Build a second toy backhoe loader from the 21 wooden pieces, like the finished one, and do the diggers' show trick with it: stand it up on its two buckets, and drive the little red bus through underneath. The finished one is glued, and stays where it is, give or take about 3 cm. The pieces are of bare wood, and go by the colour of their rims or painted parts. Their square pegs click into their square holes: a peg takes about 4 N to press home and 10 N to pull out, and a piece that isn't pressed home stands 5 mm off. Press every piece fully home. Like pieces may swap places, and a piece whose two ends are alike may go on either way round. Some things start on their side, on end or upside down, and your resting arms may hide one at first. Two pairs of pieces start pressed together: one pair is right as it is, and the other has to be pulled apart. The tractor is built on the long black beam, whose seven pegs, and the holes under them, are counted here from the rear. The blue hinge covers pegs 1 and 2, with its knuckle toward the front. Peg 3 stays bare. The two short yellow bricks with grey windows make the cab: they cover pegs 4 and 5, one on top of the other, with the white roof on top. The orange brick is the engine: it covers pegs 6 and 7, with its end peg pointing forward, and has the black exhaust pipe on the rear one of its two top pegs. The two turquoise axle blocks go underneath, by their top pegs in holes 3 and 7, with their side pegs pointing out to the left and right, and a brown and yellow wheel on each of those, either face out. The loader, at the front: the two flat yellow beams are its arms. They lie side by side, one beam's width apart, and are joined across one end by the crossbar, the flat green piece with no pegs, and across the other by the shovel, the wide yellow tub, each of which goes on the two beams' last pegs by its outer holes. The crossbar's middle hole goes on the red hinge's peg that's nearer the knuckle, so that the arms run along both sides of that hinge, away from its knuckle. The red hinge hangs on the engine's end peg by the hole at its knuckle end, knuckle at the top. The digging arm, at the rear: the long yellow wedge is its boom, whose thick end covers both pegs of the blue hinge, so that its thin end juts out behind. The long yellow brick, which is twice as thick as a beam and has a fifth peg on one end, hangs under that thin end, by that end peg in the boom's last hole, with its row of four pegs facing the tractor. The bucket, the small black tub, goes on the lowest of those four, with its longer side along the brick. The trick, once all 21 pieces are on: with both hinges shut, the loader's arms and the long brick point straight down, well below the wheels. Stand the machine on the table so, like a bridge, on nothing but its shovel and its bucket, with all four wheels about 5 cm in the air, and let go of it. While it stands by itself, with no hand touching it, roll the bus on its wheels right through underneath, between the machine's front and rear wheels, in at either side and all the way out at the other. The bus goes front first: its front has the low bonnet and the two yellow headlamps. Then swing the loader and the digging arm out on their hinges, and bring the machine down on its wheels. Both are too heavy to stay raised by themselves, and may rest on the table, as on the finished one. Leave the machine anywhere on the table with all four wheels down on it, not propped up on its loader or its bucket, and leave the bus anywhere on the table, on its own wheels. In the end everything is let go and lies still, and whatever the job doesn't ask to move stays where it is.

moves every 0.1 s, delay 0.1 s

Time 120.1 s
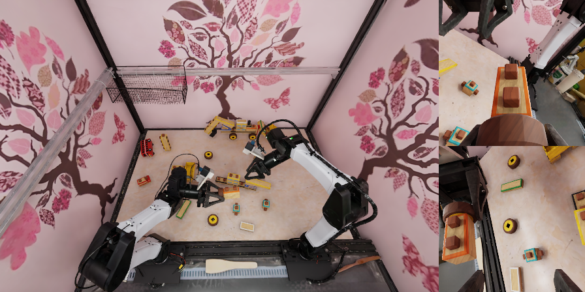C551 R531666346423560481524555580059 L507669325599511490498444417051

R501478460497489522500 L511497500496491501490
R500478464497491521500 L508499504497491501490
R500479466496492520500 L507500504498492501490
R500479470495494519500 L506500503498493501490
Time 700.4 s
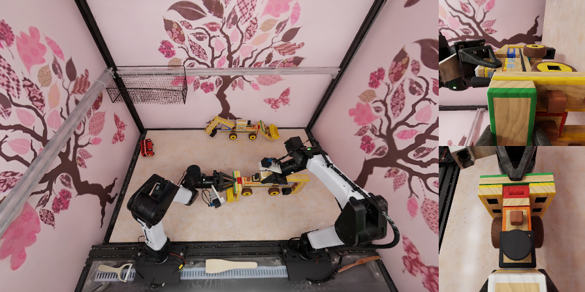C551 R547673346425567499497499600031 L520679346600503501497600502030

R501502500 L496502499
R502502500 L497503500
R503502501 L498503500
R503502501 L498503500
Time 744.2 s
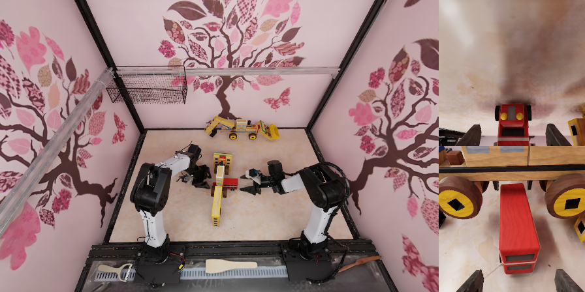C551 R529708359406533511511497599061 L489712362551586495511499599056

R487511500498498500500
R484508501
R484505505
R486503509501501501500
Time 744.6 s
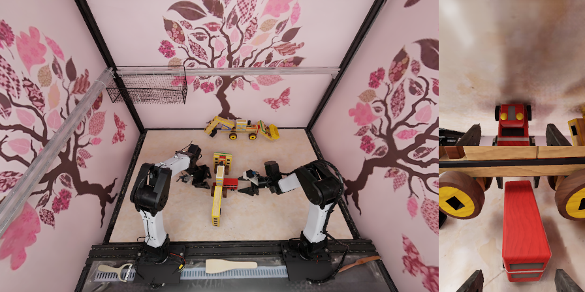C551 R526711357406534506507500600061 L489712362551586495511499599056

R488503511
R489505510501503500500
R492506508501503499500
R494506507500503499500
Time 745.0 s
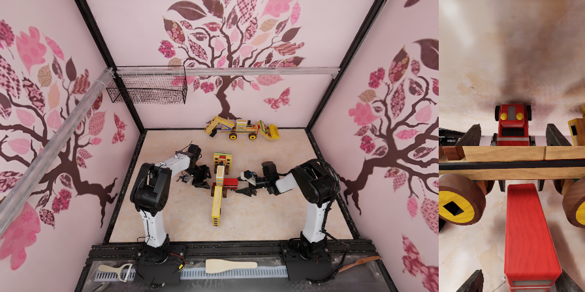C551 R523711357406533506506500600061 L489712362551586495511499599056

R496505508500503499500
R497505508500503499500
R497506507500503499500
R496505508500503499500
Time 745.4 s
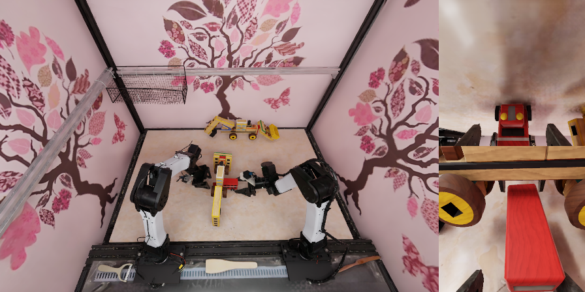C551 R523711357406533506506500600061 L489712362551586495511499599056

R496506507500503499500
R497504507500503499500
R498500507
R498498506
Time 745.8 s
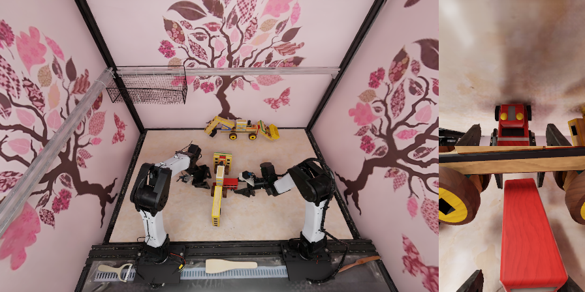C551 R522713357406534507508501600061 L489712362551586495511499599056

R498498505502501500460
R498499504501501500460
R499500502501500500479
R500500501500500500487
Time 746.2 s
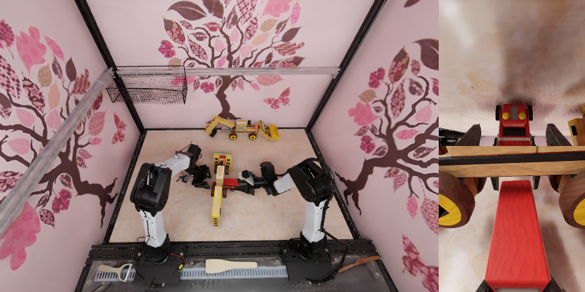C551 R522713358406534508509500600036 L489712362551586495511499599056

R500500501500500500487
R500500501500500500487
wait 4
R501504499498501498490
R501509497497502495490
R496503500499501497490
R492498503501501499490
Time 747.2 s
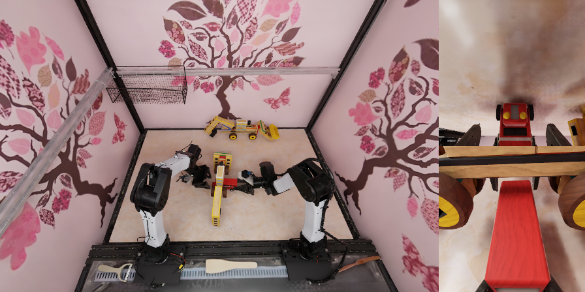C551 R521713359406534508508499600036 L489712362551586495511499599056

R489496505
R486496506
R484496506
R483496504
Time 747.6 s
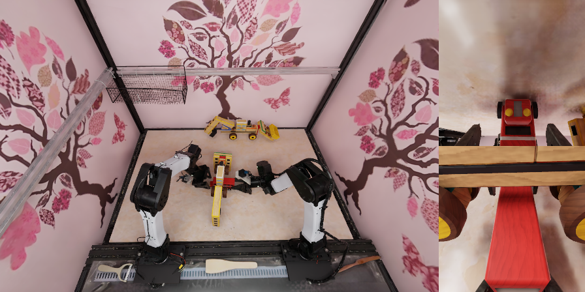C551 R517713360407535509509499600036 L489712362551586495511499599056

R484496503
R485496503
R488499501
R491501499500501500490
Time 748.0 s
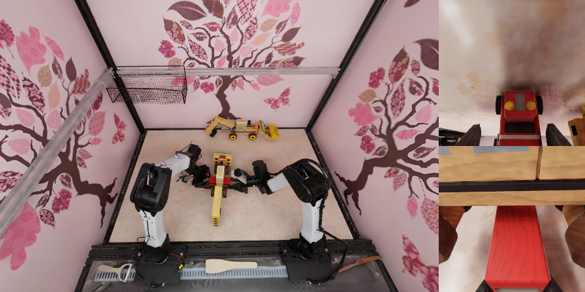C551 R512712360407536508509500600036 L489712362551586495511499599056

R495505497499501499490
R498507495498501498490
R500510494497501498490
R501511494497501497490
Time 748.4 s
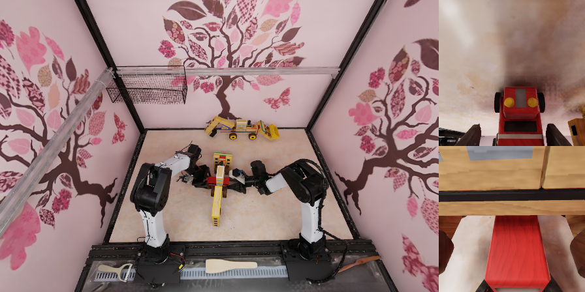C551 R511713360407536509510500600036 L489712362551586495511499599056

R500508495498500498490
R499506495499500499490
R499503496500499500490
R499503496
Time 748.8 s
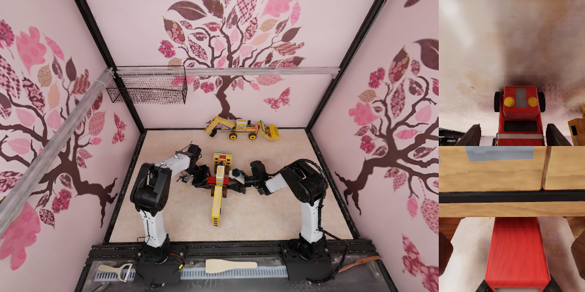C551 R511713360407535509510499600036 L489712362551586495511499599056

R499503496
R499503496 L500500500500500500466
R499503496 L500500500500500500466
R500503497 L500500499499500500480
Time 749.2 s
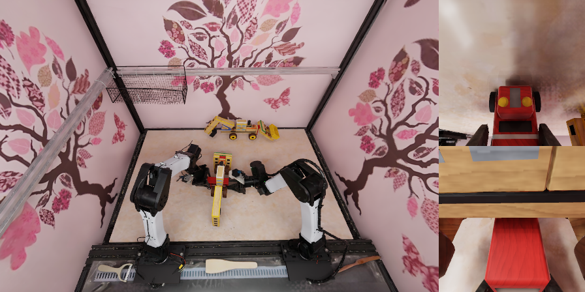C551 R510713360407535508509500600036 L489712362551586496510498599036

R501503499 L500499497498500499486
R501503499 L500499497499500499486
R501502499 L500499497499500499486
R501502499 L500499497
R501502499 L501499497
R501502499 L501499497
R501502499 L500499497
R501502499 L500499497
R501502499 L501499497
R501502499 L501500497
R501502499 L500499498
R501502499 L500500498
R500502499 L500500498
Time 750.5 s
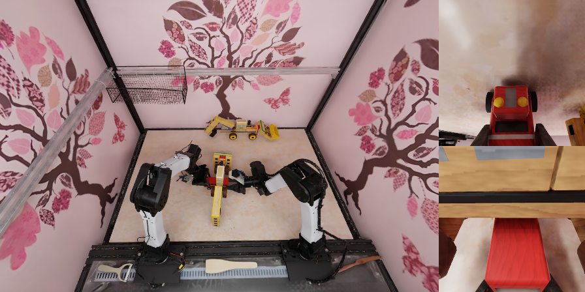C551 R510713360407535508509499600036 L489712362551586497511498599036

R500502499 L500499498
R500502499 L500500498
R501502499 L500500498
R501502499499501500514
R500502499500501500510
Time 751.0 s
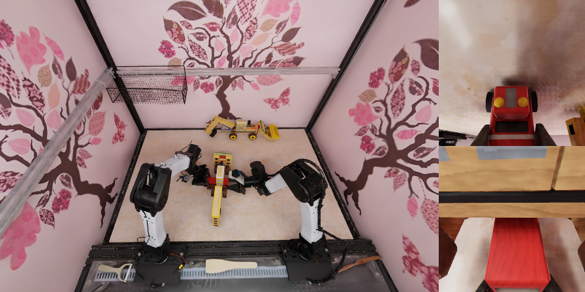C551 R510713360407535509509499600038 L489712362551586496511498599036

R500501500499500500507
R498495501 L499500502
R498492502501499502500 L499500503
R498492502501499502500 L499500503
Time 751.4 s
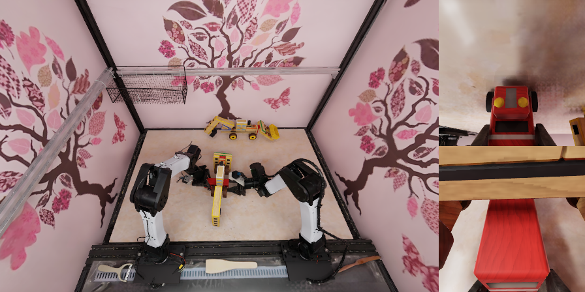C551 R511715359408537510510500599045 L490712361552585495511500599036

R498492502501499502500 L499500503
R498492502501499502500 L499500503
R498492501 L499500503
R498493501 L498500507502502504490
R499494500 L498501512503503506490
R501491501501499502500 L493503508502503506490
R503489502502499502500 L491507506501503504490
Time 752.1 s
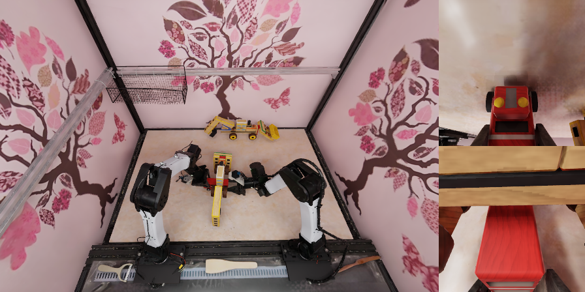C551 R511715359407536509509500600045 L489711361549587493511501599036

R506488502502499502500 L488507506502502502490
R510489502 L485507506502502502490
R517492502 L480507506501502502490
R522495501502500500500 L477507506501502502490
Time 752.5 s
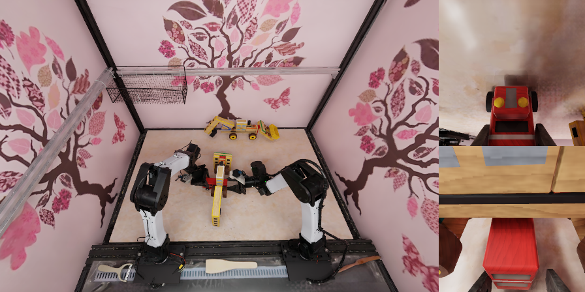C551 R512711359406534508508500600045 L486711362549587493512501599036

R528497498 L473507507502502502490
R530499493 L471506508502503502490
R531498489 L468505511503503502490
R531496489 L465503513504503502490
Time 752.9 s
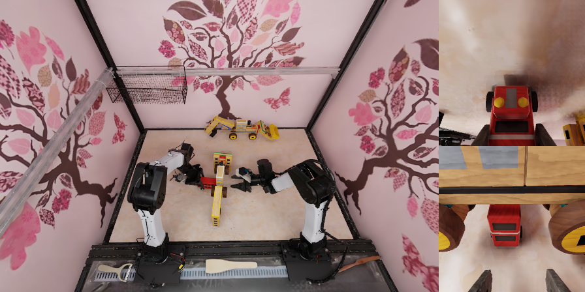C551 R520708361406533510510498599045 L478711362549587493511502599036

R529492488 L464502515505503502490
R527490487498498498500 L465502517505504502490
R522488487498498498500 L467502517506504501490
R518487487497498498500 L468502517506504501490
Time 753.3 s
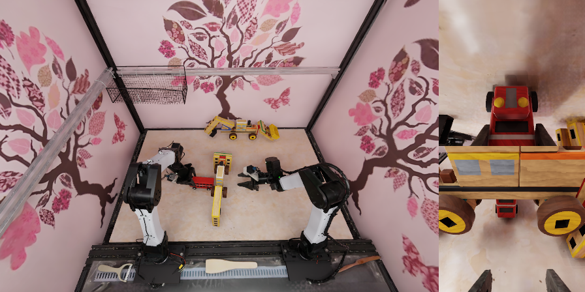C551 R528702361406533512511495599045 L467711363548587493510503599036

R514491486496498498500 L471504514506504501490
R511495487495498498500 L474505513505504502490
R508500489495498498500 L482505512505504502490
R505503492496498498500 L484506511504504502490
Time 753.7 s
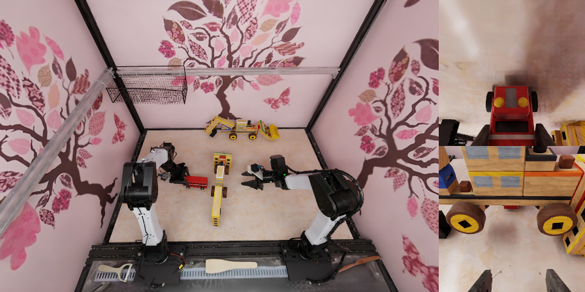C551 R531698359406534510510497599045 L460711364549587493511502599036

R503503495497499499500 L485506510503504502490
R503501497 L486507509503503502490
R502501497 L486507508502502502490
R502501497 L486509507502502503490
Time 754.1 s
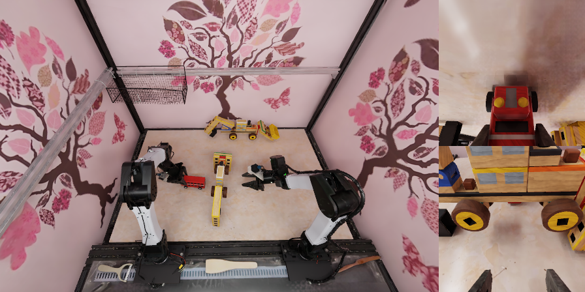C551 R531699358407535509509499600045 L458711365549587493512501599036

R502500498 L488509506502502503490
R502500498 L492506507502502501490
L496504507502502500490
L497503507502502499490
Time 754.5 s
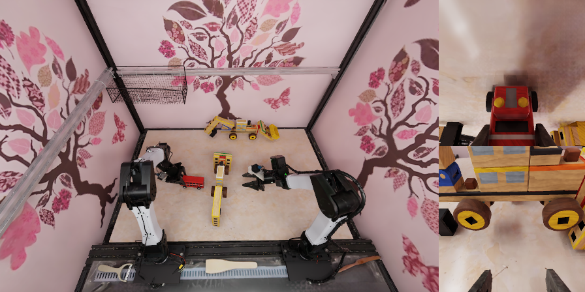C551 R532699358407535509509500600045 L457711365549587493512501599036

L497503507
L497503507
L497503507
L497503507
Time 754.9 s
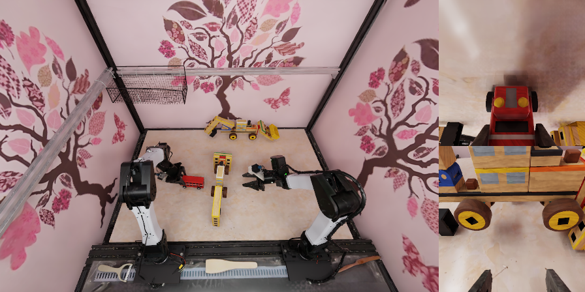C551 R532699358407535508509499600045 L457711365549587493513501599036

L498503506
L498503506
L498502505
L498502505
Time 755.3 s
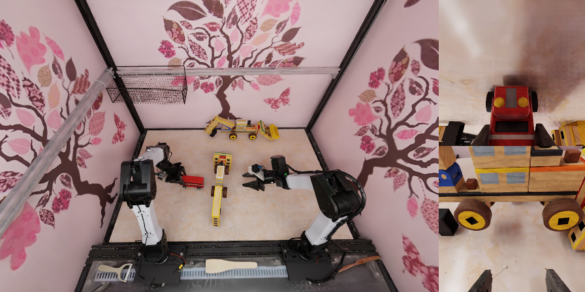C551 R532699358407535508509499600045 L456712365550586492514501599036

L498502505
L498502505
L498502505
L499502505
L499502504
L499502504
L499501504
L499501503
L499501503
L499501503
L499501502
L499501502
L499501502
hold
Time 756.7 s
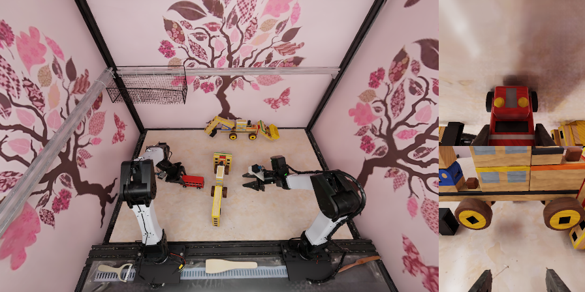C551 R532699357407535508509500600045 L456712366550586493514500599036

hold
hold
hold
hold
L500501500500500500536
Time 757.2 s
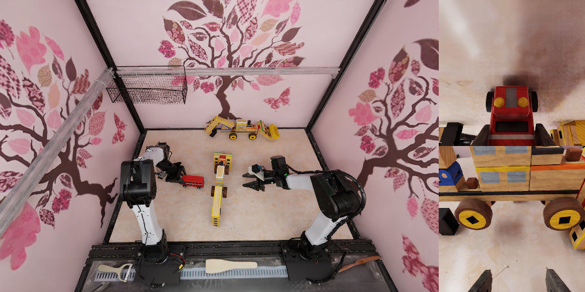C551 R532699357407535508509500600045 L456712366550586493514500599036

L500501500500500500536
L501499497499500499526
L503495489496500498500
L504494488495501497500
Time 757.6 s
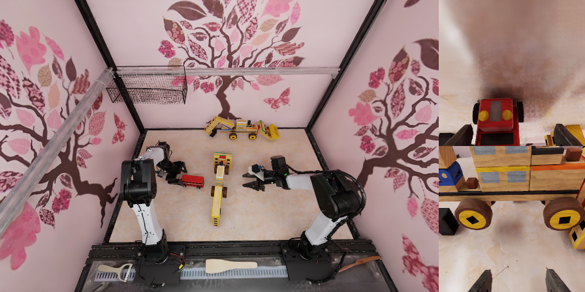C551 R532699357407535508509500600045 L455714370548588498514495599070

L504494488495501497500
L504494489496501497500
L503494493498500498500
L503495497
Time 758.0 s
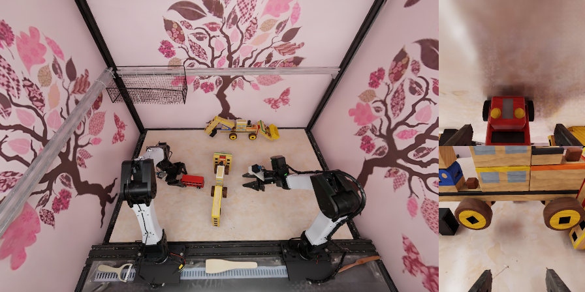C551 R532699357407535508509500600045 L455714367548587494514499599070

L502495499
L502496500
L497485505503500499500
L493475510505500500500
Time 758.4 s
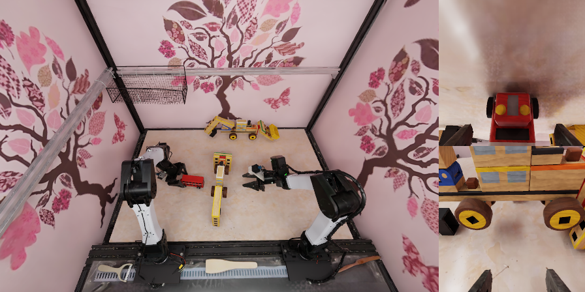C551 R532699357407535508509500600045 L456713366549587493513500599070

L489470510505501500500
L487470508504501500500
L483468502501501500488
L480466499499501500488
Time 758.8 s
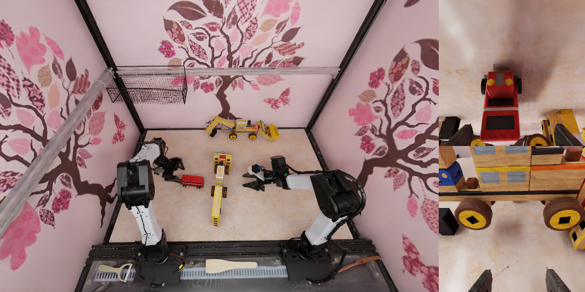C551 R532699357407535508509500600045 L452704370550587497512496599066

L485474498499502501492
L491470497503504502500
L497467495506506504500
L497463498508506505500
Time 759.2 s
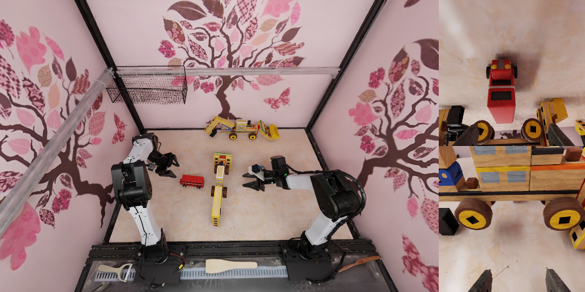C551 R532699357407535508509500600045 L447695370550587498512495599059

L506465498513509507500
L515474495515511508500
L522480494517513510500
L526483498520513510500
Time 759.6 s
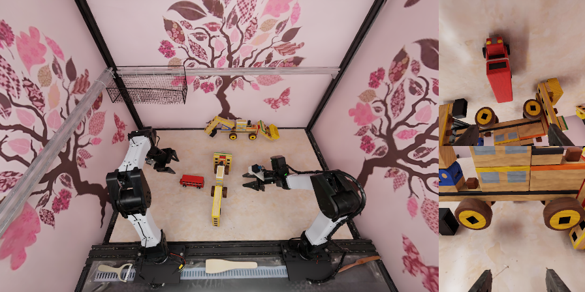C551 R532699357407535508509500600045 L452682368547588507522481596059

L523483504523512511500
L521483507524511510500
L521480508526510510500
L522479508527510510500
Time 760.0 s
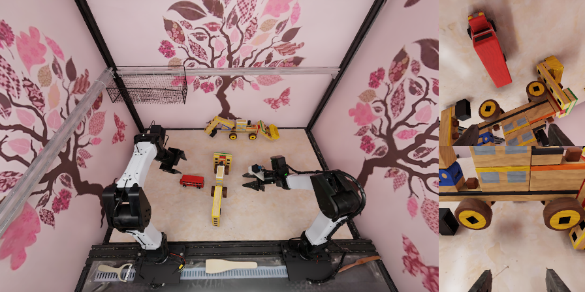C551 R532699357407535508509500600045 L461674364544588519535464586059

L523477507527510509500
L524475508528510509500
R497494512502500501514 L524474507528509508500
R494487524503501503514 L525473506529509508500
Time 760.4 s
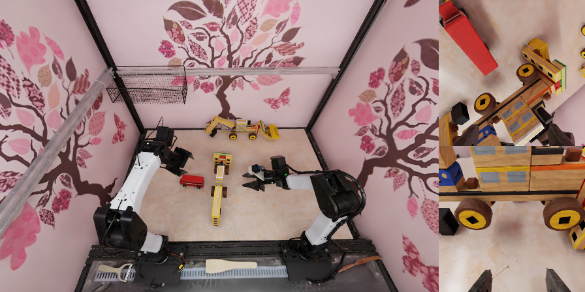C551 R532699357407535508509500600051 L471666361542584533548448571059

R491482538503501504508 L524473505528509508500
R490483546501501505500 L524473505528508508500
R493490536498501504500 L517479509523506506500
R493493534496501504500 L516481509522505507500
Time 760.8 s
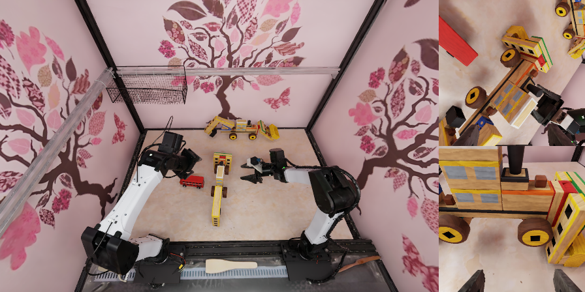C551 R529693370405531512510494599059 L479659355544578544558438552059

R492492535496501504500 L517481508522506507500
R491491535496500504500 L517481507521506507500
R493492534496500504500 L521480503523508509500
R494494532495500504500 L523479502524509511500
